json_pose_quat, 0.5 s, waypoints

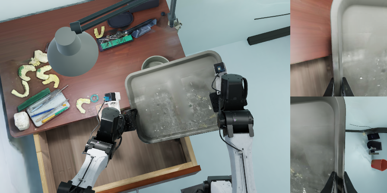R 296 -334 250, 56 -32 -76, -11 -94 31, 15. L 347 -28 89, 50 -62 -61, -23 -77 59, 14. Camera 9 19 1354, 29 -8 -95, -27 -96 0
{"right": {"position": [0.296, -0.334, 0.250], "rotation": [0.169, 0.939, -0.006, 0.298], "gripper": 0.015}, "left": {"position": [0.347, -0.028, 0.089], "rotation": [0.337, 0.897, -0.022, 0.286], "gripper": 0.014}}

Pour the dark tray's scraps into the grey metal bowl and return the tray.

{"right": {"position": [0.256, -0.313, 0.161], "rotation": [0.087, 0.986, -0.007, 0.142], "gripper": 0.000}, "left": {"position": [0.265, 0.013, 0.037], "rotation": [0.262, 0.956, 0.025, 0.133], "gripper": 0.000}}
